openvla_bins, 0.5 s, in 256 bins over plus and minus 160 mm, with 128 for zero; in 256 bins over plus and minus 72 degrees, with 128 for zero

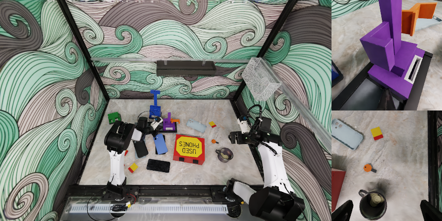R 422 153 791, -3 14 99, 100 -5 3, 93. L -33 127 1018, 75 -9 66, 55 63 -54, 0. Camera 894, 1 -64 -77

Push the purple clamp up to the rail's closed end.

128 128 128 128 128 128 255 128 128 128 128 128 128 0
